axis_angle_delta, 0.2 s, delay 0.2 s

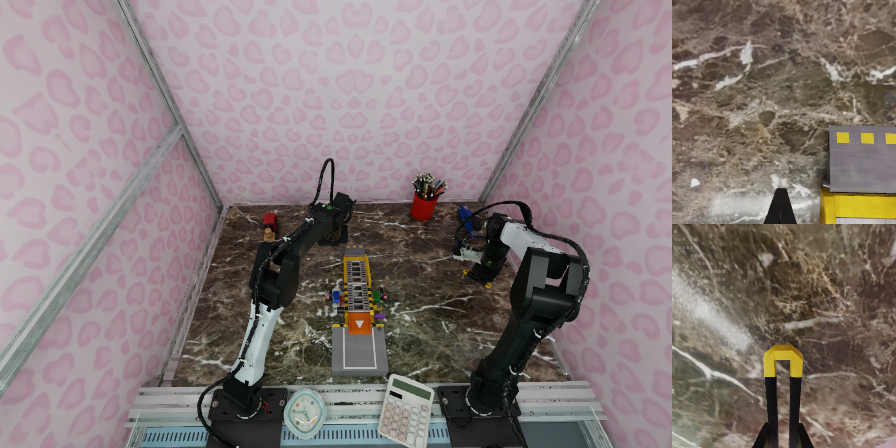R 334 -412 56, -7 -7 -99, 72 -69 0, 17. L 487 79 73, 35 1 -94, 1 -100 -1, 0. Camera -122 59 876, 65 1 -76, -1 -100 -2

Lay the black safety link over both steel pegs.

right position: -2.6 6.0 1.2; rotation: 0.03 -0.05 -1.00 10.9; gripper: 0.3
left position: 1.1 5.1 3.6; rotation: 0.04 -1.00 0.06 5.2
